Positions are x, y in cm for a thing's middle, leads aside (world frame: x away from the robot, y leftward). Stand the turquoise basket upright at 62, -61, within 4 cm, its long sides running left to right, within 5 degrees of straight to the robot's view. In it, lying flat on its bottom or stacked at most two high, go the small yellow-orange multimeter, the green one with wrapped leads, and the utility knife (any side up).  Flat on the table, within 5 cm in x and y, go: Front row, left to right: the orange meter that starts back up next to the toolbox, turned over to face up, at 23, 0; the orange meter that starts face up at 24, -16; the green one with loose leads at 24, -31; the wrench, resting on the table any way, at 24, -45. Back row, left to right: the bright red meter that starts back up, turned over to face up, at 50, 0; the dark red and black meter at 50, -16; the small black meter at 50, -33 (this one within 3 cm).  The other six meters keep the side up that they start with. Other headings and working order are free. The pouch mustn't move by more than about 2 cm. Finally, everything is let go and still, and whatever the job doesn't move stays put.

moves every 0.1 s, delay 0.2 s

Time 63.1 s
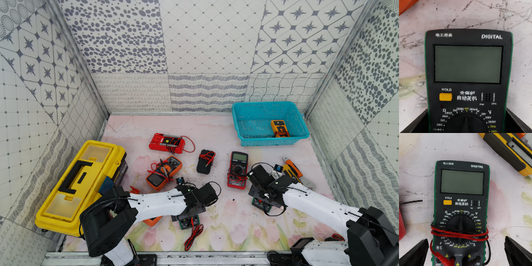C551 R576707339527588538588493454092 L490716327489594532595501531083

R497492505505502503500 L497507501499501500460
R497492504504502503500 L497507501
R497492504504502502500 L498503504500501500490
R497492504504502502500 L499498508501501499490
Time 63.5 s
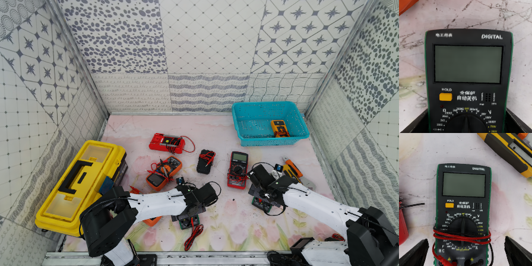C551 R576707340526588539588495453092 L490716327489594532595501531083

R497492504504502502500 L502487513502502499490
R497491504504502503500 L505477517503502498490
R497491504504502503500 L516467519503505498490
R497491504504502503500 L525460519503507498490
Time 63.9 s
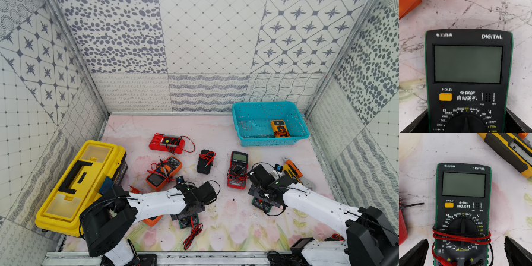C551 R576707340527588539588494453092 L489715328488594532595501530083

R497491504504502503500 L520469514502506499490
R497491504504502503500 L523479509501509500490
R497491504504502502500 L527487504500512502490
R497491504504502502500 L528489502500511502490
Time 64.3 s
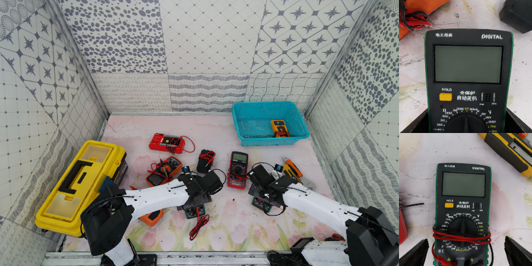C551 R576707340526588539588494453092 L497706334494593535596496526083

R498492503504502502500 L538492503501513499490
R498493504503502502500 L541497504501514498490
R498493503503502502500 L535500504501512499490
R498494503503501501500 L534508504501511498490
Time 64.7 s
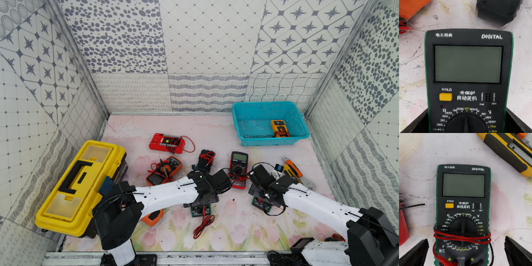C551 R576707340526588540588496452092 L505705335494594535599501515083

R498494503503501501500 L534512504501510497490
R498494503503501501500 L531515505502508496490
R499494503503501501500 L527516505502507495490
R499494503503501501500 L520514503502505495490
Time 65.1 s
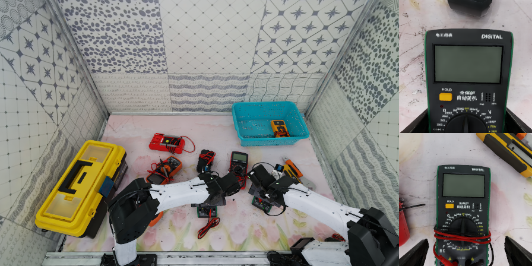C551 R576707340526588540588496452092 L512712335494594534600504506083

R498494503502501501500 L513514502501504495490
R498494503 L507514498499503497490
R498494503 L503514496498502499490
R498494503502501501500 L504510497499502499514
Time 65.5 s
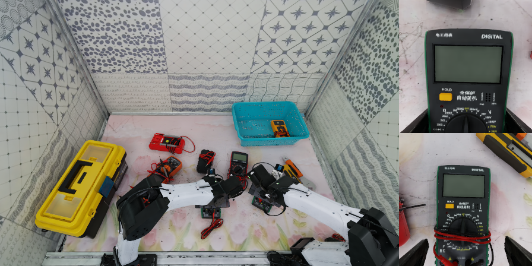C551 R576707340526588540588496452092 L515716335497594534600502503083

R498494503 L504509497499502499511
R499495503 L504509497499502499510
R499495502 L502508496
R500497501 L501507495
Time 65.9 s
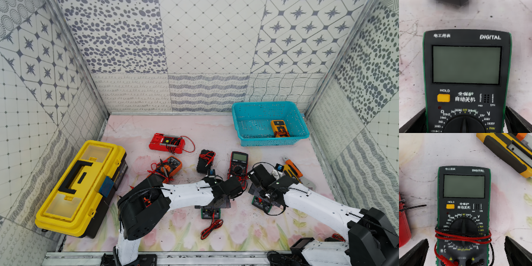C551 R575706340526588541587497452092 L516717336498594535600501503092

R500498500 L500507495
R500498500 L500507495
R500498500 L500506495
R500498500 L500506495
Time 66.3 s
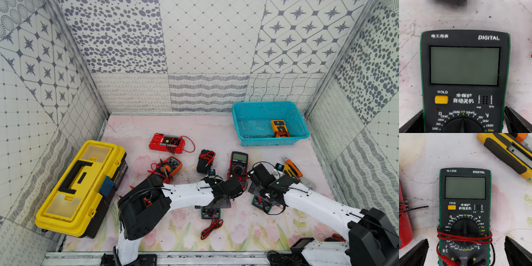C551 R575706341526587541587497451092 L516717336498594535600501503092

L500506495
L500502494
L500498492
L499487488
L498476486498500500500
L491464484500496500500
L487452485502492499500
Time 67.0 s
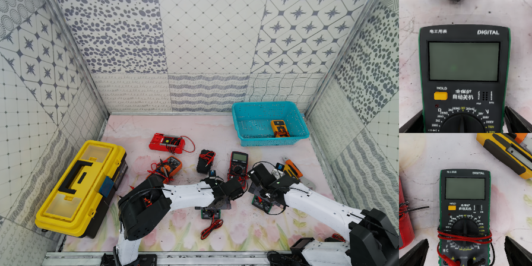C551 R575705341526587541587497451092 L516717333497594534600503501092

L476452487505486499500
L465459489507482501500
L469473493506484502500
L462483493506482504500
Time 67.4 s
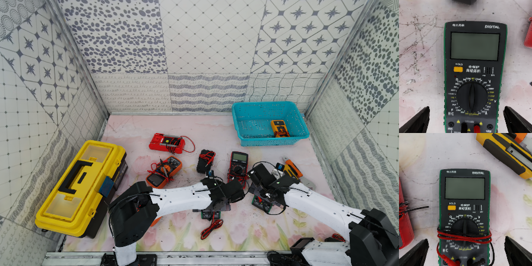C551 R575705341526587541587497451092 L512705329495593536600502510092

L456488492507480506500
L460489492506483505500
L458486493507481505500
L456485493508479505500
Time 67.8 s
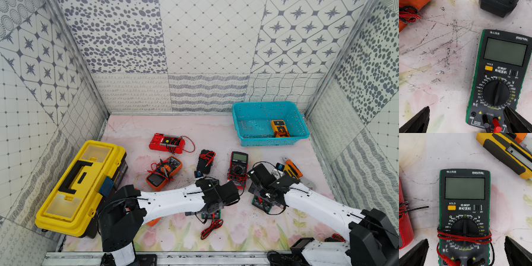C551 R575705341526587541587497451092 L501702327484591538596506526092

L460488494507482504500
L456488493507481506500
L453487492507479506500
L458488494506481506500
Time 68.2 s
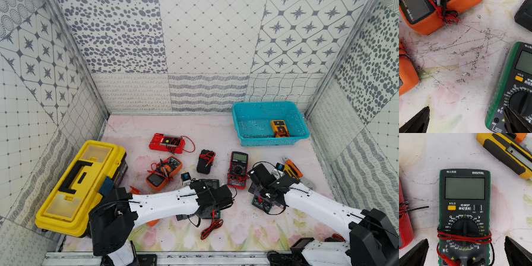C551 R575705341526587541587497451092 L492700325474588540591507542092

L454487493506480507500
L450487493506479508500
L454488493505481508500
L453488492505481508500
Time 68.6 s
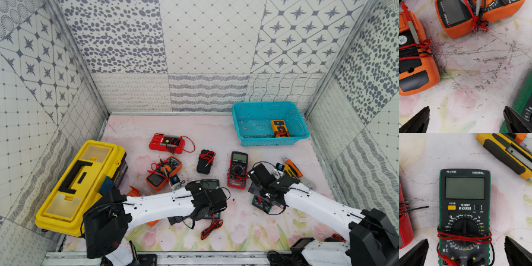C551 R575705341526587541587497451092 L482698323463585539581509557092

L455489492505482508500
L458491492504484508500
L462494493503486507500
L467497494503488506500
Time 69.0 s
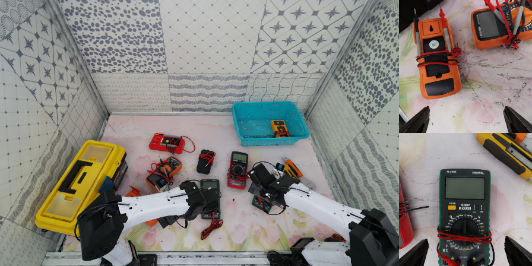C551 R575705341526587541587497451092 L471697321452581534570512570092

L469499495502490506500
L475497496502492505500
L480498496501494504500
L483499497501496503500
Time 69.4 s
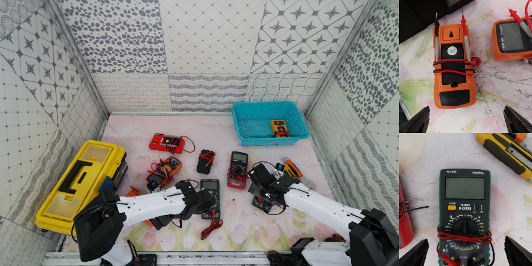C551 R575705341526587541587497451092 L464699320446578531563513577092

L484501497501497503500
L486502498501497502500
L489502499502498501500
L490502500502498501500
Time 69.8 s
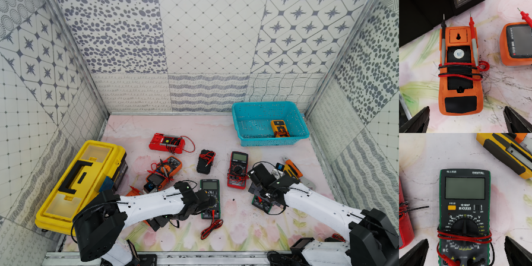C551 R575705341526587541587497451092 L462700319444577529561515578092

L491500500
L492498500
L492497499
L492496499
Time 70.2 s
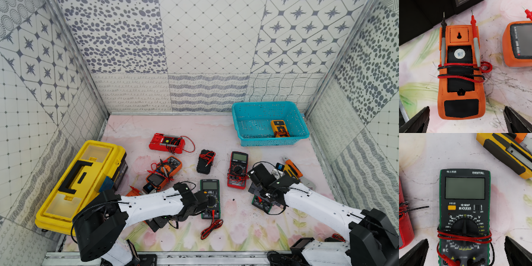C551 R575705341526587541587497451092 L461702320444577530560514579092

L493496499
L494496499
L494496499
L494496499
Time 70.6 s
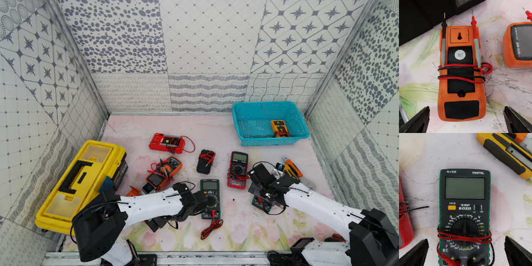C551 R575705341526587541587497451092 L460702320444577530560513579092

L495497498
L495497498
L495497498
L495498498
L495497498
L495497498
L495497498
L495497498
L495497498
L495498498
L496498498
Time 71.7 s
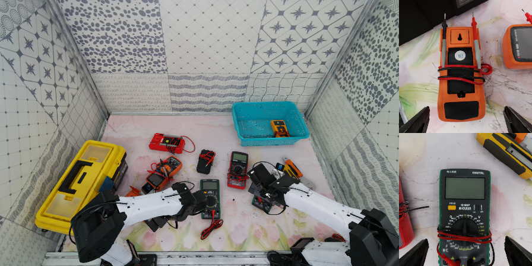C551 R575705341526587541587497451092 L460701320444577530560512579092

L497499499
L498499499
hold
hold
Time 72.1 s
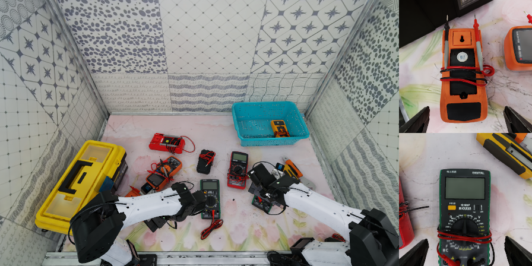C551 R575705341526587541587497451092 L459701319443576530559513580092

hold
R499501501 L497500500
R499503501500501500500 L496501500499499501500
R499509503 L494506500499498501500
R500514506500502500500 L493510501499498500500
R503522510 L493518501
R507529511 L495524503501499499500
R510533511 L498528504
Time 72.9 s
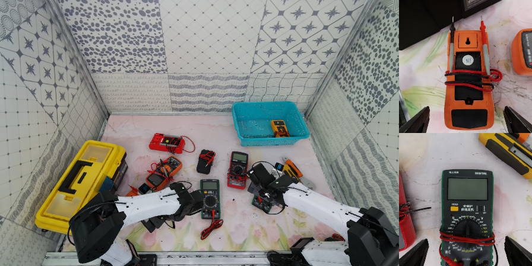C551 R574707342525587542587498451092 L455703319440575527556515582092

R510533510 L500530505
R507526509 L503526505
R504521507 L503521504
R502515503499498501460 L504514504499502498460
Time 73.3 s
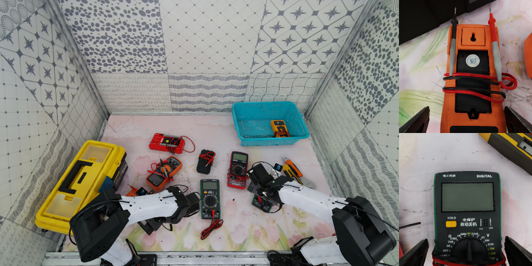C551 R577714346528587542586498448092 L453710319440575527555514582092

R501513499498498501460 L505509504499502498460
R500512498498499501460 L502507501497502500460
R500511498498499501460 L502507501498501500460
R500511498498499501460 L502507501498501500460
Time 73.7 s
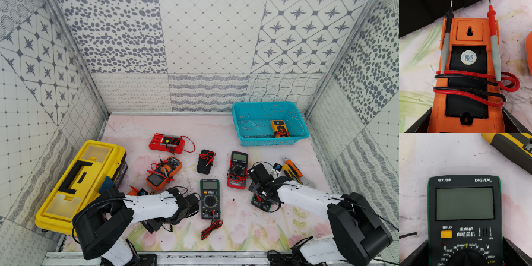C551 R578715347528586542586498449083 L453712319441576529556512582077

R500511498 L502507501
R500512498 L502507501
R500511498 L502507501
R500511498 L502507501
R500505500500499501490 L502507501
R500499502501500502490 L502506501
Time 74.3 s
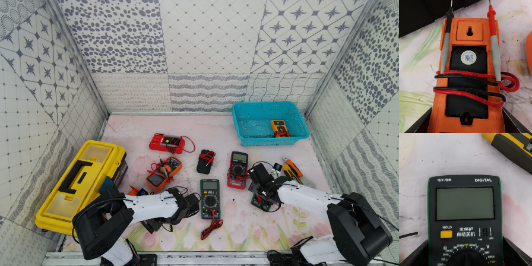C551 R578715347527586543586498449083 L453712319441576529556512582077

R500485507502499502490 L504502501
R499471511503499502490 L506497501
R499453519503498501490 L508484501497504501490
R498438526504496501490 L510471502496506502490
R500432533503494500490 L508457503493512506490
R502434533501492499490 L503446503492518510490
R503438536499490498490 L495442501491523514490
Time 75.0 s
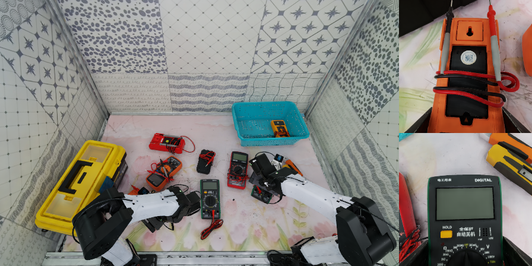C551 R576700355524585547587502451083 L457708320443577527557513581077

R501444538497488497490 L489442501490526517490
R500458537496488497490 L486450502492526518490
R500469534496488498490 L487456505494526517490
R500476531497488498490 L489462507496525516490
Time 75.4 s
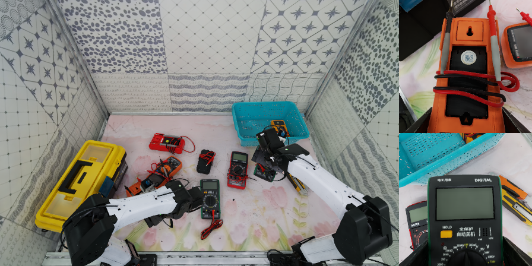C551 R576680370521584550590503457083 L457696320444577531570524567077

R499482535498488498490 L492467509498524515490
R497483541499487499490 L494470511499523514490
R496484545500487500490 L495472512500523513490
R497487547501487500490 L495473513500523513490
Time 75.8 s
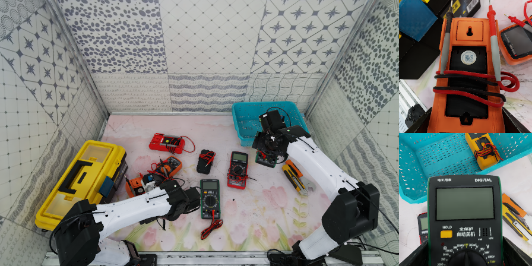C551 R576675380518585549594500466083 L455690320443574536579536550077

R497489547502487500490 L495474512501522513490
R496491547502487500490 L495476512501522514490
R496491536502490501490 L495479511502518512490
R496491536503490501490 L495480511502517512490
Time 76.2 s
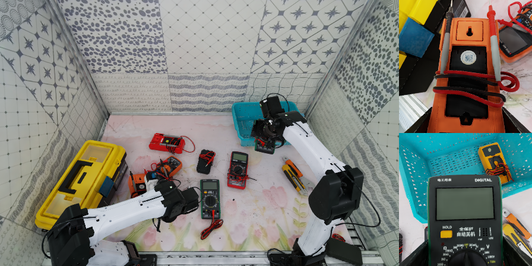C551 R575674395513586550597499476083 L454687321445572542583544534077

R497490538504489501490 L495480511502518513490
R497488547505488501490 L495480511502519514490
R498490538505490501490 L496481510503516512490
R498492537505490501490 L496480511503516513490
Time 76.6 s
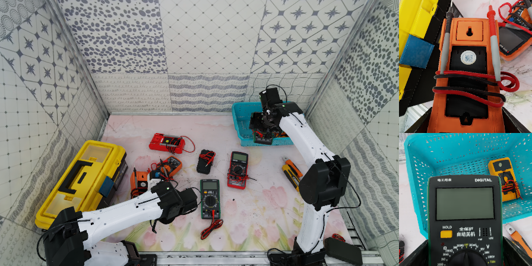C551 R574673407509585552599499485083 L453685322445570545583551520077

R497494537506489501490 L496480511503517514490
R496492546509488501490 L496479512502518515490
R497500548510488501490 L495478512502520517490
R497506547509488501490 L495476513502521518490
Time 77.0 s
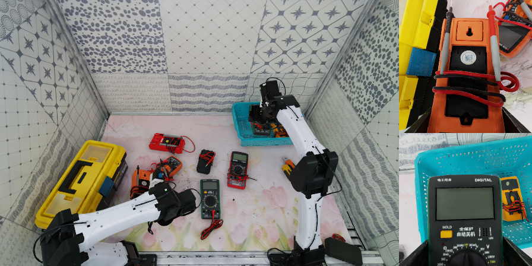C551 R573673418504583555600500493083 L452684322445568549580559508077

R497506538508490501490 L496478512503519516490
R496512533507491501490 L497477513502519517490
R497518525505492501490 L497476513502520518490
R497512523506494502490 L498477513503518516490
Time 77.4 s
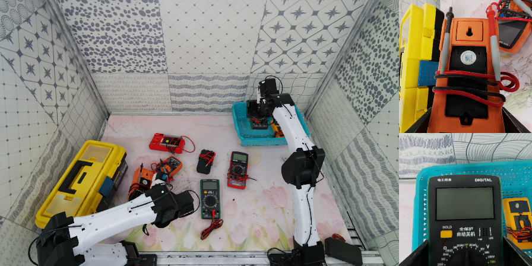C551 R573681429501582557600499501083 L450682323445565553573568492077

R498517521505495502490 L498477513503518517490
R499524517503497502490 L498477513503518518490
R499525514502497502490 L499477513504517517490
R499533512501498502490 L498476513503517518490
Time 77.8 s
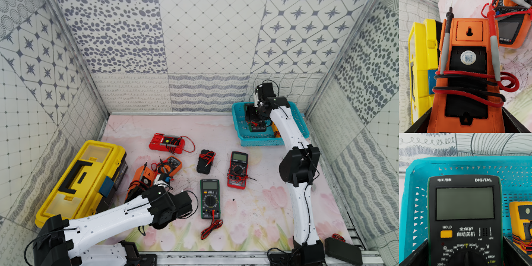C551 R572688431499584555600498504083 L449680324445561557561576477077

R499537511501498502490 L498475513503518519490
R500528512503498502490 L499476513504516516490
R500526514504498502490 L498476513503516518490
R499524516506498502490 L499475513503517521490
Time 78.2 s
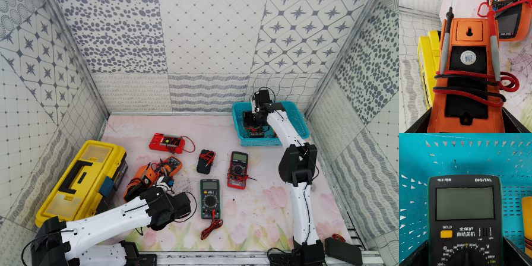C551 R572702430500587549600498505083 L447678325445557561545582465077

R500527513505498502490 L498474514502518524490
R500532508502499502490 L497473514502519525490
R501529505501499502490 L497471514501519526490
R501525504500499502490 L498471514501518526490
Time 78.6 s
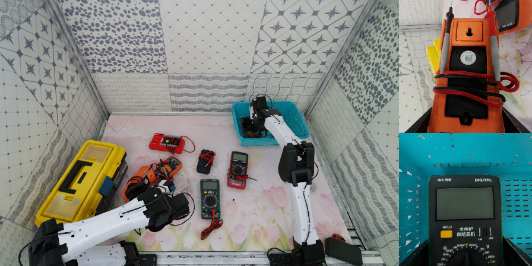C551 R572712429500588547600497505083 L446675326444551565523585453077

R501519502500499502514 L499471515501517526490
R501518500498499502511 L499472514501516527490
R501518499498499501510 L498473514501514527490
R501515499 L498473514501513527490
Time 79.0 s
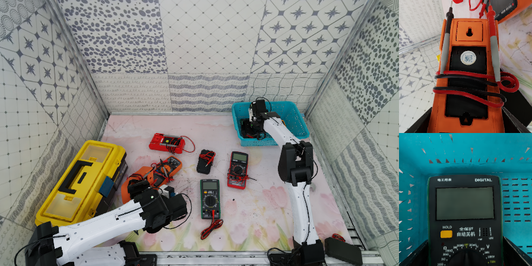C551 R572714431499587549600498505092 L445672328444545569495582443077

R501515499 L498477513500512527490
R501515499 L499481513500511527490
R501510498 L501485512499510527490
R501504498498499501500 L502488512498510527490
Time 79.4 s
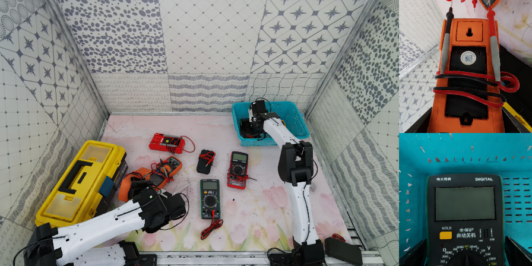C551 R572714431499587549600498505092 L443671329441538571469571437077

R501489498 L503490512498509527490
R501474498 L502492511497509526490
R501474499 L503489511501507520490
R501471498499499501500 L504489511501507518490
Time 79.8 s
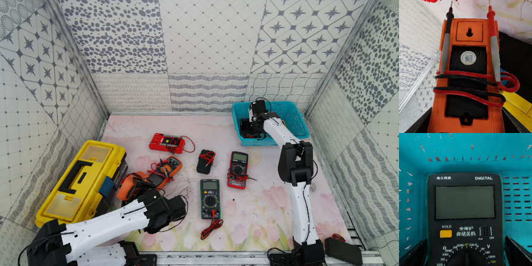C551 R572711431499587549600498505092 L442673330438532571449553432077

R500473493497499501500 L504490511501507519490
R500472492497499501500 L504491511501507518490
R495469489498499501500 L504493510500507519490
R491474483497500501500 L504493510499507520490
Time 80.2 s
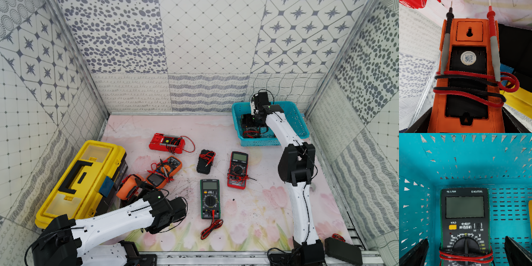C551 R572700432498585552600499505092 L441675330436529571441540430077

R490479481496501501500 L505493511500507519490
R480473477497502502500 L504495511499508519490
R471464474499503502500 L504497511499508519490
R468461471499504502500 L504498511499508519490
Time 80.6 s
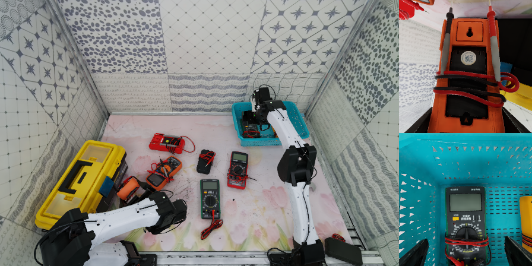C551 R570694428499587549600498505092 L440678331433525570433522429077

R466467468498505502500 L505500512500508518490
R468476467496506502500 L505502512501507515490
R470483465495507501500 L505504513502507514490
R480488473496506501500 L506498513504506511490
